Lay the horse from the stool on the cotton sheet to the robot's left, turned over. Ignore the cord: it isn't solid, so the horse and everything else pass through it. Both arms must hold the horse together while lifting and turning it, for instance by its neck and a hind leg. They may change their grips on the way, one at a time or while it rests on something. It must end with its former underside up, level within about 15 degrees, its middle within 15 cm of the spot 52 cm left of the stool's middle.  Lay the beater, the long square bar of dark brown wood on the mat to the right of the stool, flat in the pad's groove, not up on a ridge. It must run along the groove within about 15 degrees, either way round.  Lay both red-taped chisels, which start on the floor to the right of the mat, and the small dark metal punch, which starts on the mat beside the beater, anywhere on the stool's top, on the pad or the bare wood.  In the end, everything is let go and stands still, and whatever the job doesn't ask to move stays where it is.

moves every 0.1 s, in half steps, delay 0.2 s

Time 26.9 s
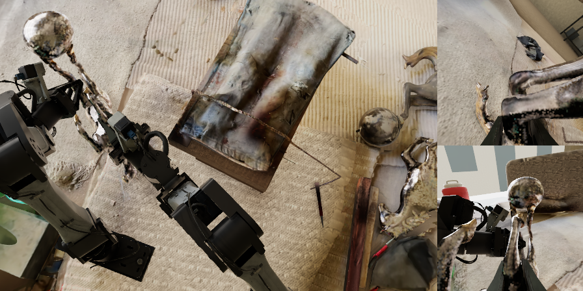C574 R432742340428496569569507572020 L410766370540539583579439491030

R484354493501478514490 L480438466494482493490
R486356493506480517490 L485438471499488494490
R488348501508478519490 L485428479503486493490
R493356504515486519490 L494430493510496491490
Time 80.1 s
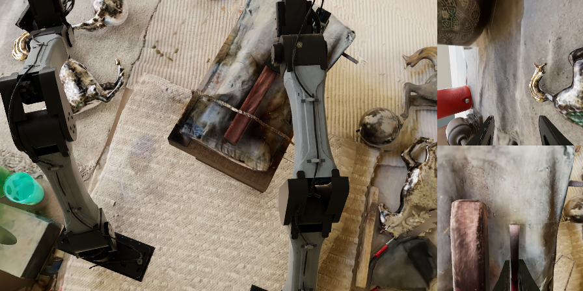C574 R539733366521592534586499450023 L382756408441561553561577479049

R500508500
R500508500
R500492500502500498500
R500474498505500497500
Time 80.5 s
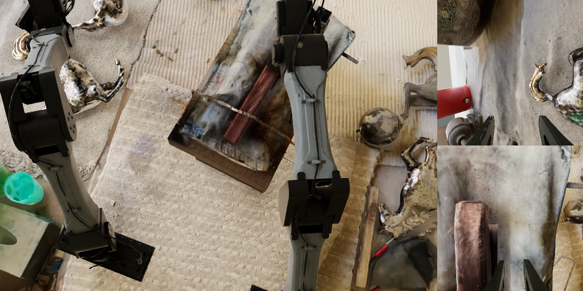C574 R539733366521592534586499450023 L382756408441561553561577479049

R505450485507498496500
R509424469507494496500
R522438444500492502500
R533472429492488508500
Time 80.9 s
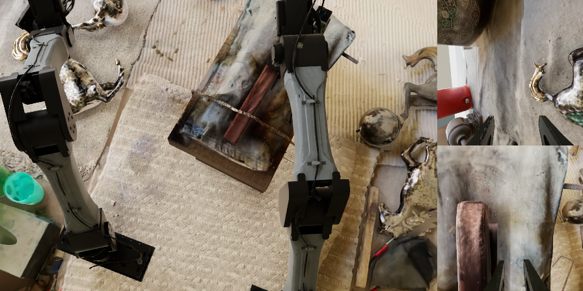C574 R539729364521591536587499450023 L382756408441561553561577479049

R537510422483486514500
R540534423479488517522
R532538423482488521522
R524532425485486522510
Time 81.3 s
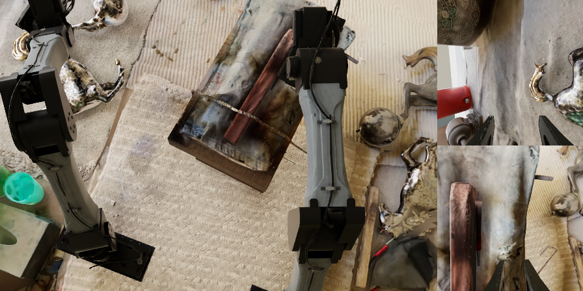C574 R546725350516594530589500454040 L382756408441561553561577479049

R521528423489488523500
R521530423491488523500
R519534424491490523500
R517538424491490523500
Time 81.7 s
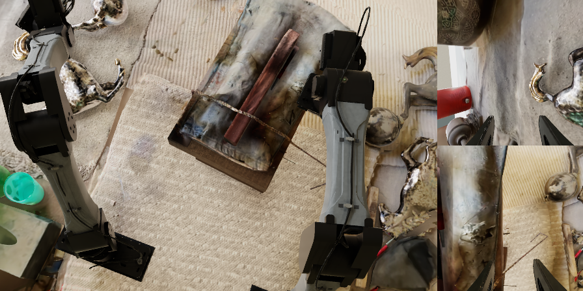C574 R551729336507597524590504457045 L382756408441561553561577479049

R516540427493492524500
R516542425495492524500
R514544427497494521500
R514544427497494521500
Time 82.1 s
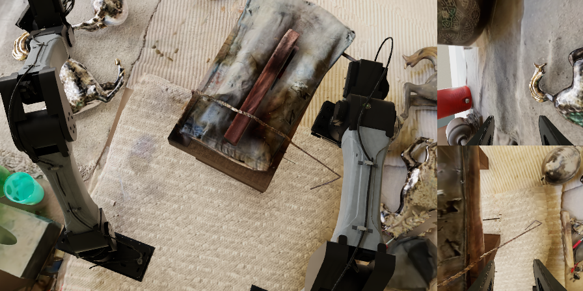C574 R556735324498598520590510457045 L382756408441561553561577479049

R512546427499494521500
R513550429501496520477
R511552430501496520477
R511552430501498520489
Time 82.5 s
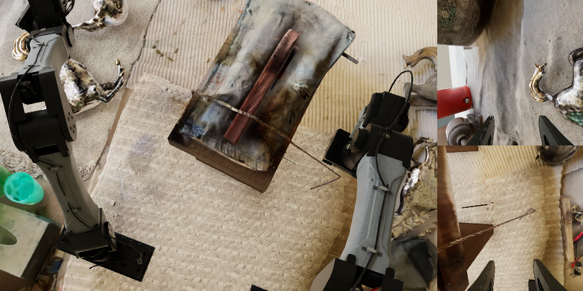C574 R560742311492598519588516456028 L382756408441561553561577479049

R511552432502498518500
R511554434506500515500
R509554434506500515500
R509554432506500515500
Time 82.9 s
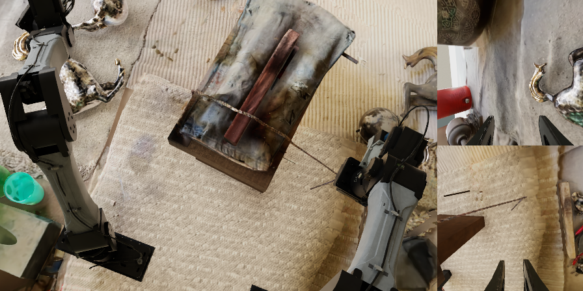C574 R564750300487597520586521454022 L382756408441561553561577479049

R509556434505500513500
R508556437507500511500
R508556437508502508500
R508556435508502508500
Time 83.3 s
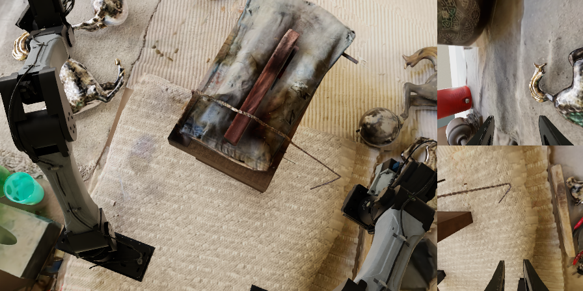C574 R568757290485597521584524451022 L382756408441561553561577479049

R508556435506504507500
R506558435505504505500
R506556435507504503500
R506556435507504503500
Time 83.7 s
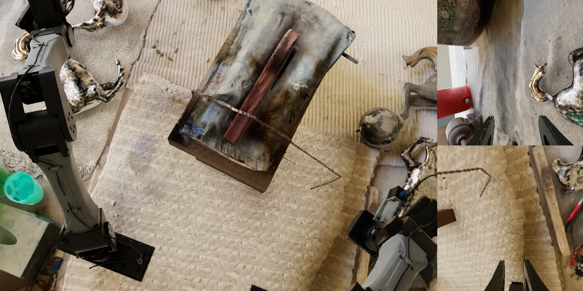C574 R572766279488596524581524446022 L382756408441561553561577479049

R506554435504504501500
R503554434504504499500
R501556432502504500500
R498556429498504500500
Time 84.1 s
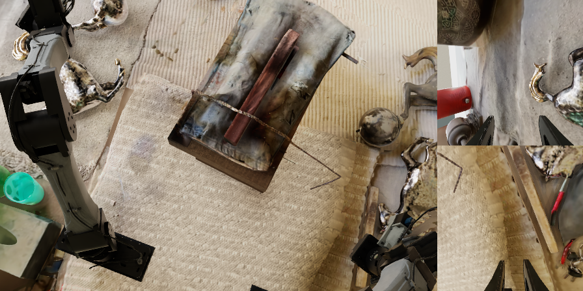C574 R578774266495596527578521441022 L382756408441561553561577479049

R497558425496504499500
R495558423494504499500
R490556422490504500500
R488552429490502502500
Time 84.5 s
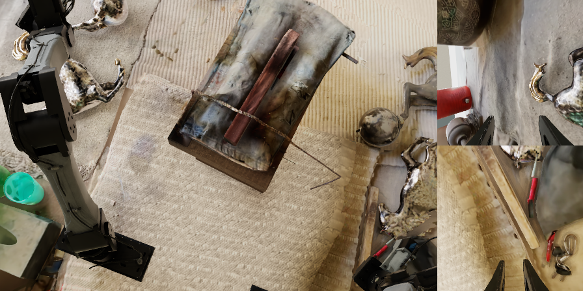C574 R581781256501597526575516436022 L382756408441561553561577479049

R484546438490502502500
R482540449493502504500
R478532466495500505500
R476532475497498507500
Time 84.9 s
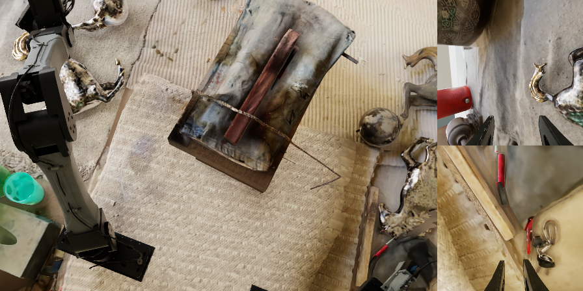C574 R583787245507598520572509431022 L382756408441561553561577479049

R475532479497498507500
R475532479500500508500
R474528483500500508500
R475526487500500508500
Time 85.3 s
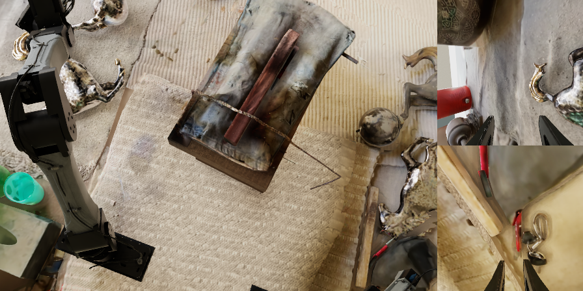C574 R584790241508598517572506431022 L382756408441561553561577479049

R473526490500500508500
R475528487500502508500
R472524492502502510500
R470520497502500510500
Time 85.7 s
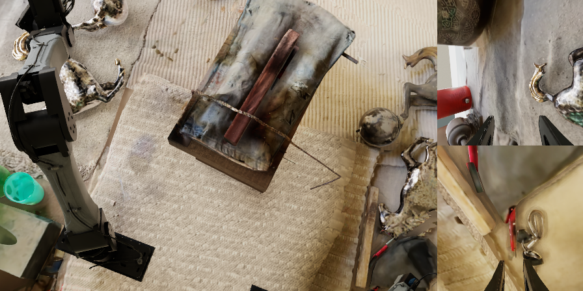C574 R584791239510598516572504431022 L382756408441561553561577479049

R473518500504500509500
R473518500504500509500
R474516502504500509500
R474514504504500507500
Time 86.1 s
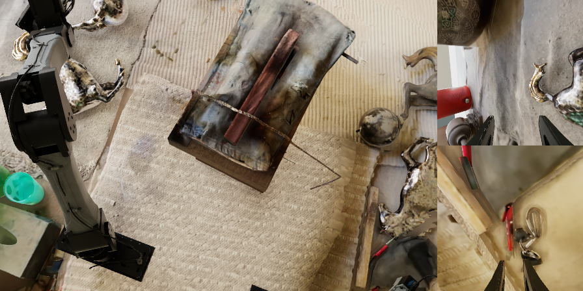C574 R584792238509598515572504431022 L382756408441561553561577479049

R474514504504500507500
R474514504504500509500
R478510503504500507500
R488506503
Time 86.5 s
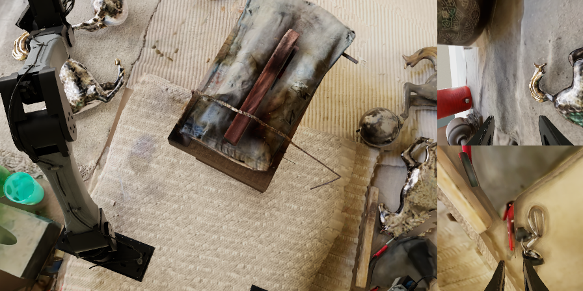C574 R582794238507599515572506431022 L382756408441561553561577479049

R493502504
R499500504
R501500504
hold
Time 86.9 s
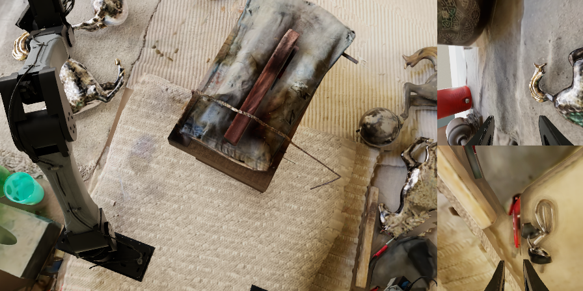C574 R581794238505599516572507431022 L382756408441561553561577479049

hold
hold
hold
R501506496500498500500
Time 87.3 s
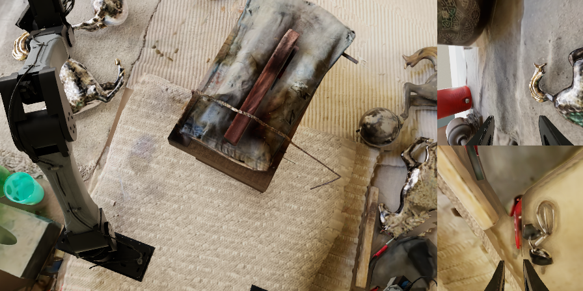C574 R581794238506598517572508431022 L382756408441561553561577479049

R503510493500494500500
R503510493500494500500
R503512497500494500500
R506512499
R504514499
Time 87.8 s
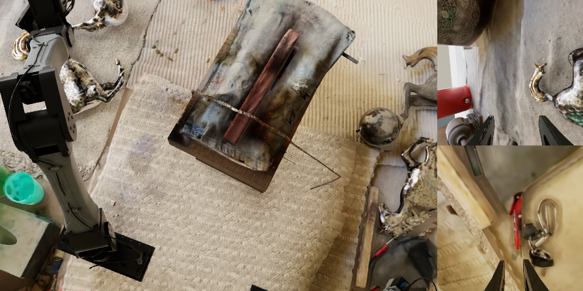C574 R581796238505598517573508432022 L382756408441561553561577479049

R504512499
R502506500
hold
hold
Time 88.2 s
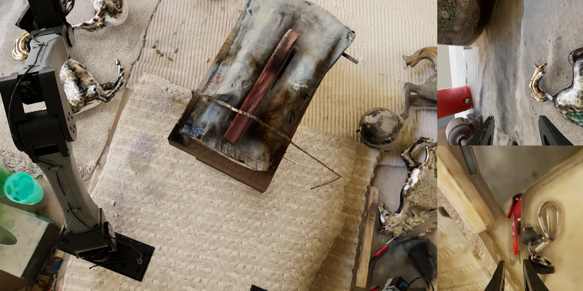C574 R581798238505598517574508433022 L382756408441561553561577479049

hold
R500506500
R500512498
R498512498
R494512499
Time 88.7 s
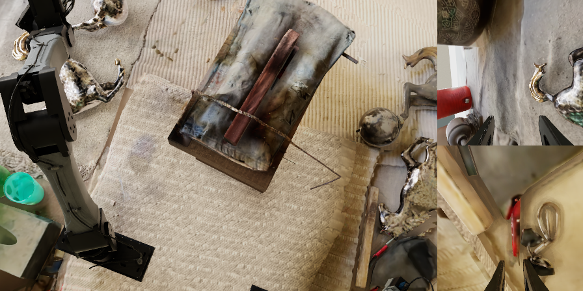C574 R581799237505598517574508433022 L382756408441561553561577479049

R494514499
R494510499
R492510500
R496510499
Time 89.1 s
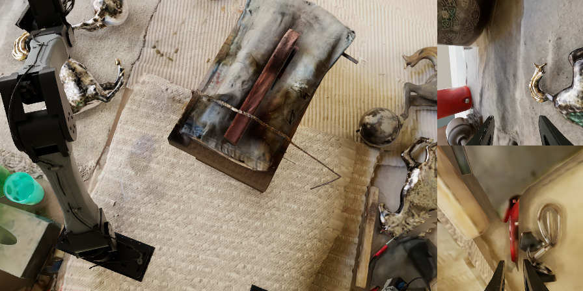C574 R581801237505598517574508433022 L382756408441561553561577479049

R496512499
R494512501
R496512501
R496512501
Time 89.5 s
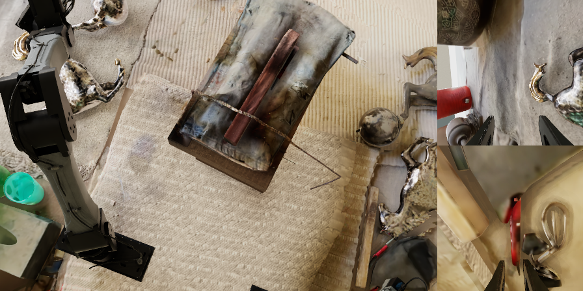C574 R581803237505598517574508433022 L382756408441561553561577479049

R500500500
R500500500500500500500
R500498500
R500496500
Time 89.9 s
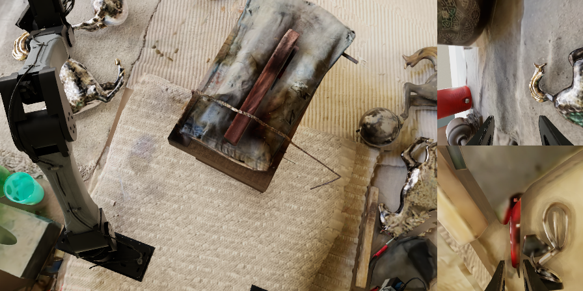C574 R581803237506598517574508433022 L382756408441561553561577479049

R500494500
R500492500
R500492500
R506494501500500498495
R509494504500500498495
R509494504500500498481
R509494502500500498483
R511494502500500498493
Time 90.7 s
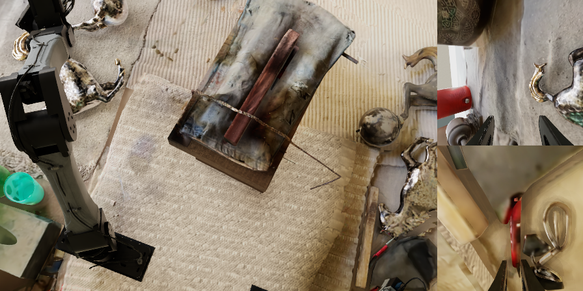C574 R581803237505598517574508433008 L382756408441561553561577479049

R509494502500500498493
R511494502500502498493
R511494502
R511494502
R513494501
R512496499
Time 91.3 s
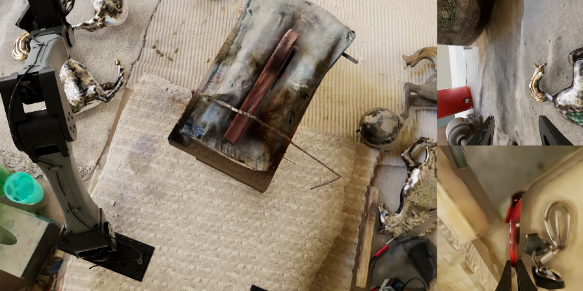C574 R580803237505598517573508433008 L382756408441561553561577479049

R508498500
hold
hold
hold
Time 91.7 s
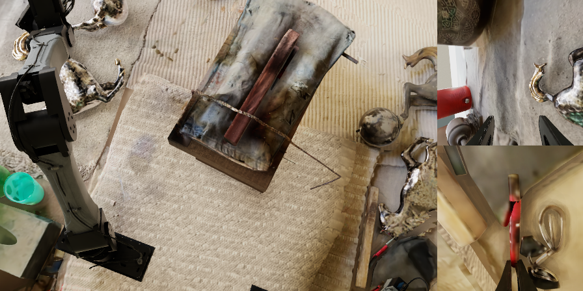C574 R582802238506598517573507432008 L382756408441561553561577479049

hold
R502480498
R502462498
R507424496
R509398496499500494493
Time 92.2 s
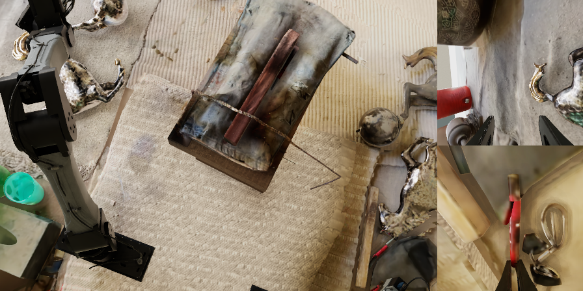C574 R580798238503598518573510432008 L382756408441561553561577479049

R503412520503496495493
R496440544506492499493
R476464563509492510493
R466466567509494514493
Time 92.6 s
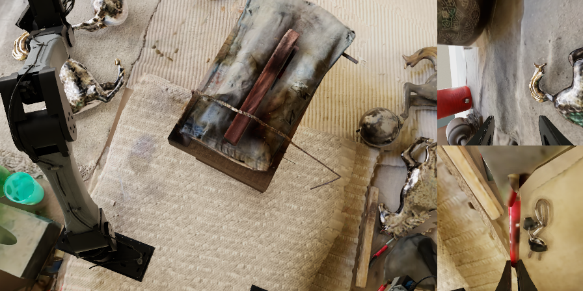C574 R580785240504598518575509435008 L382756408441561553561577479049

R471460568509494512493
R473458568507496511493
R464448574504492509493
R455436580500490510493
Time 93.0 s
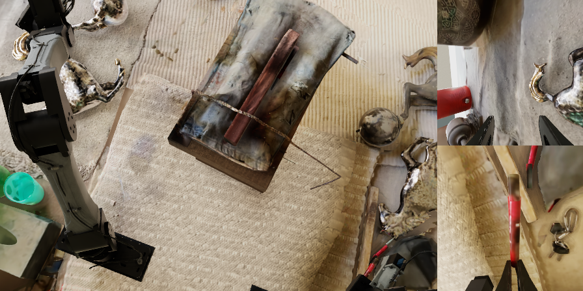C574 R571777253492598520580518443008 L382756408441561553561577479049

R451426583497488505493
R451420583496488501493
R452416577495490495493
R455414572493492489493
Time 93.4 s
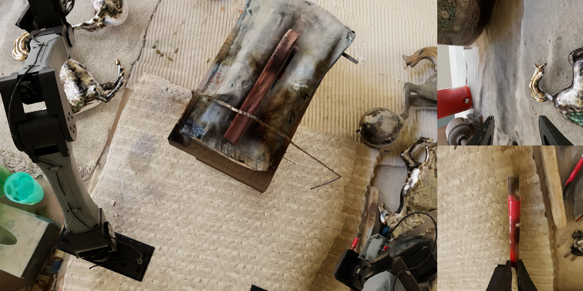C574 R562766265486598516587520455008 L382756408441561553561577479049

R460412569494494483493
R462412568495496479493
R465412570499500478493
R465414572502504475493
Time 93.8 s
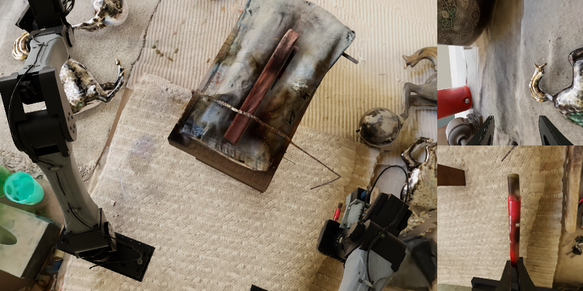C574 R551749279491599513594513468008 L382756408441561553561577479049

R466418574503508477493
R464424576503510479493
R462430583506514480493
R457436588508516482493
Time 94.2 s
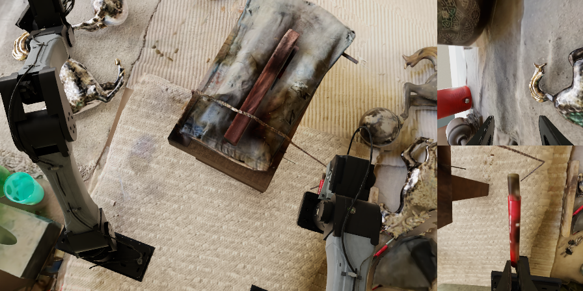C574 R542735289498599516596506473008 L382756408441561553561577479049

R459452581507518486493
R464466574504520489493
R468476567502520489493
R465486570500522492493
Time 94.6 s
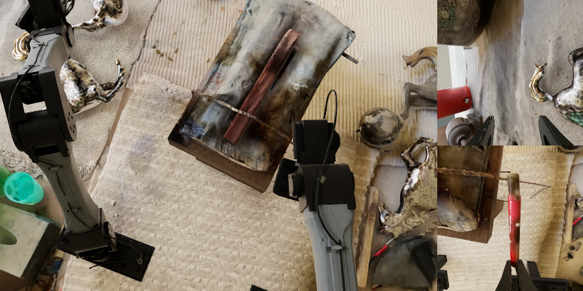C574 R531724304504598520595502470008 L382756408441561553561577479049

R461494571500522492493
R461502571499522494493
R462514566497522495493
R466522559495522495493
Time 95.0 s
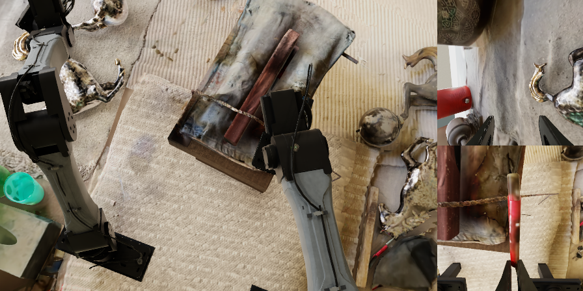C574 R523722313506598520593502464008 L382756408441561553561577479049

R473526551495522495493
R479526544495520495493
R486520536497516495493
R494524528497512495493
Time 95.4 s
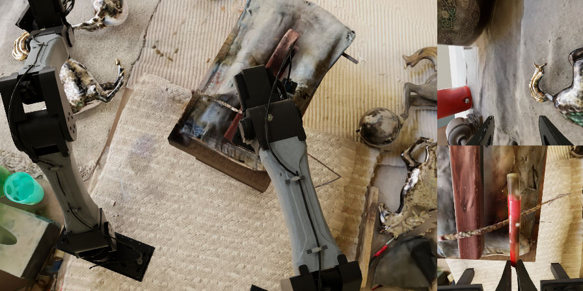C574 R516725322507598516589501455008 L382756408441561553561577479049

R501526520497508495493
R504528518497506495493
R502528518497506495493
R500530518497504495493
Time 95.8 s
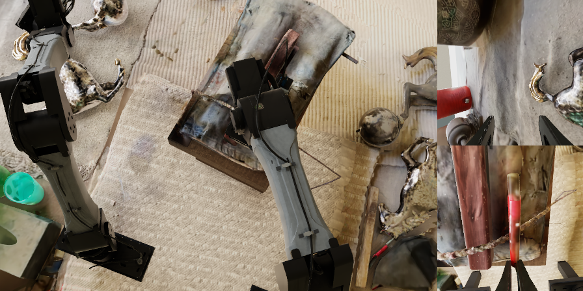C574 R515727323507599514588501452008 L382756408441561553561577479049

R502532516499504494493
R503532514
R506530509499502494493
R509530502494502493493
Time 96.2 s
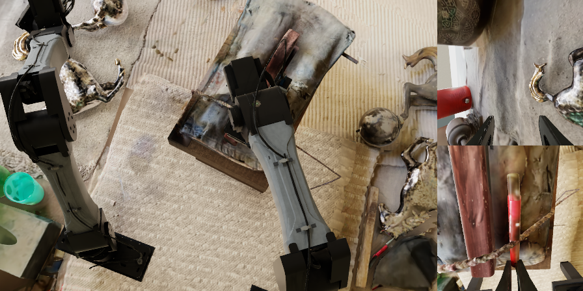C574 R514728325507599516587502451008 L382756408441561553561577479049

R509524502494500493493
R509524502494500493493
R509524502496500493493
R509524502496500493493
R509522502496500493493
R507516503497500495493
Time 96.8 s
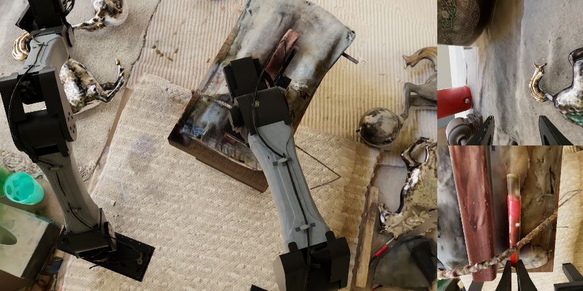C574 R514730325508599514587500450008 L382756408441561553561577479049

R505508503
R502504502
hold
hold
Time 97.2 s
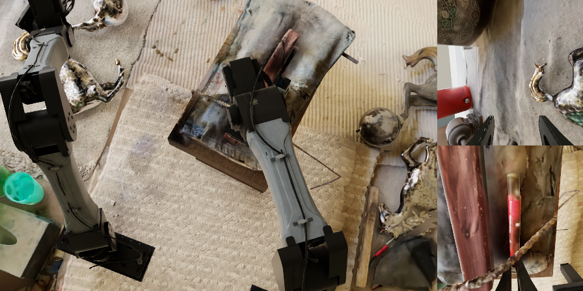C574 R515732325510599513587498450008 L382756408441561553561577479049

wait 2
R500496500
R502492500
R502492500500500498516
R502492500500500498516
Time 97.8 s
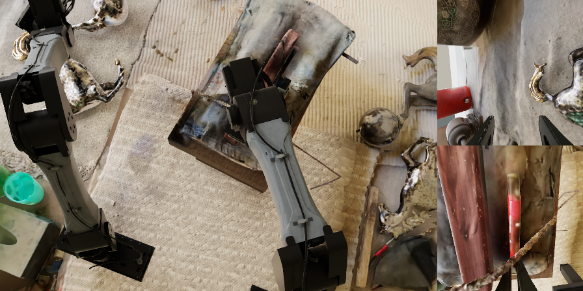C574 R515732325510599513587498450008 L382756408441561553561577479049

R500492500500500500512
R498492502
R498492502
R498492502
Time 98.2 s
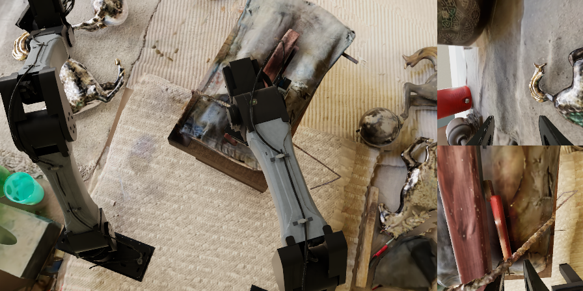C574 R515732325511599513587497450023 L382756408441561553561577479049

R498476502509500496500
R498462502517500492500
R500438502529500485500
R502410502543502480500
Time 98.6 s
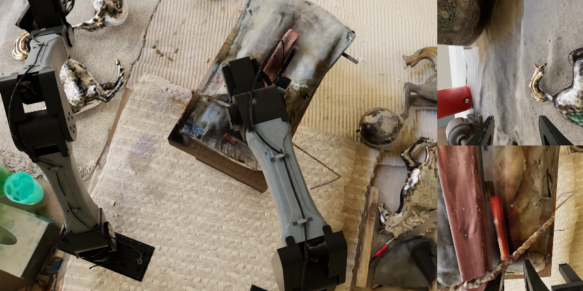C574 R515731325514598515587495451023 L382756408441561553561577479049

R532426487536506486500
R561462470521512491500
R576500456505516493500
R582522454497516495522
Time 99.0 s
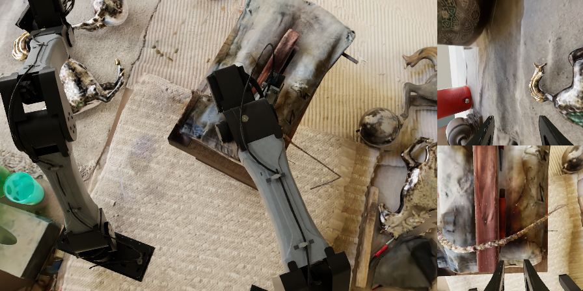C574 R518722323520594529587497450023 L382756408441561553561577479049

R578528453497514497522
R575528452498512498511
R572530448498510500500
R568534449498508500500
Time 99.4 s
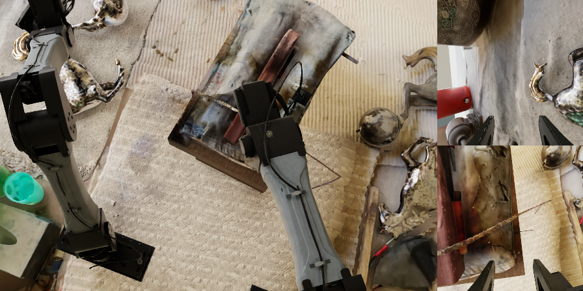C574 R528727317524594524582494444045 L382756408441561553561577479049

R564538446498506502500
R560544447498506502500
R556548448
R554550449498504502500
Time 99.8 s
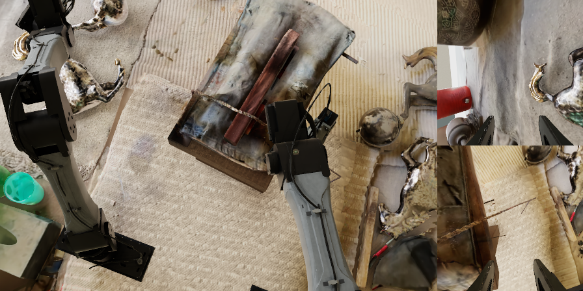C574 R541734309526594521578492438045 L382756408441561553561577479049

R552554449498504502500
R550556451500504502500
R549558454
R549560454500502502476
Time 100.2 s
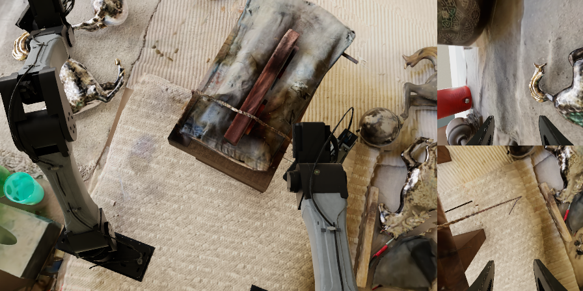C574 R549742303528594520575492435045 L382756408441561553561577479049

R547562454500502502476
R545562455500500502489
R545562457500500502500
R548562458502500502500
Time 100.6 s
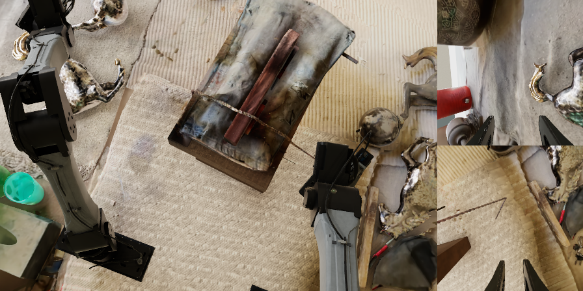C574 R559752297529594520572492431022 L382756408441561553561577479049

R546564459502500502500
R545562457
R546562459498498502500
R546562461
